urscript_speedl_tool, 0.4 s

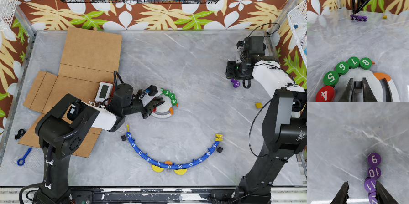R 336 799 498, 0 90 45, 100 3 -6, 44. L 34 817 375, 87 34 35, 37 0 -93, 11. Camera 854, 0 91 41, 100 0 0

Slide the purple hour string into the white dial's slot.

speedl(in_tool([0.006, 0.020, 0.004, -0.05, 0.02, 0.09]), a=5) # right
rq_move(134) # right
speedl(in_tool([0.000, 0.000, 0.000, 0.00, 0.00, 0.00]), a=5) # left
rq_move(255) # left
